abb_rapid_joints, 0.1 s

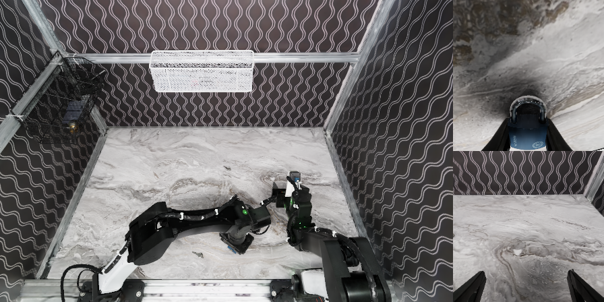R joints 4 75 13 42 4 2, 347 -291 103, 94 0 -34, -1 -100 -2, 87. L joints -69 130 101 -63 0 -31, 152 -94 17, -1 3 -100, -61 -79 -2, 37. Camera -121 -66 892, 63 0 -78, 0 -100 0
T_ROB_R: MoveAbsJ [4.4,74.9,12.7,42.4,4.1,2.4], vmax, fine, tool0;
T_ROB_R: g_MoveTo 87.2;
T_ROB_L: MoveAbsJ [-69.4,129.7,100.9,-62.6,0.1,-30.9], vmax, fine, tool0;
T_ROB_L: g_MoveTo 37.0;

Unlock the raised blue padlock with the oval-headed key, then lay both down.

T_ROB_R: MoveAbsJ [18.3,61.3,16.6,9.3,10.4,-1.7], vmax, fine, tool0;
T_ROB_R: g_MoveTo 82.2;
T_ROB_L: MoveAbsJ [-67.4,112.5,87.6,-56.0,-3.7,-26.9], vmax, fine, tool0;
T_ROB_L: g_MoveTo 0.0;
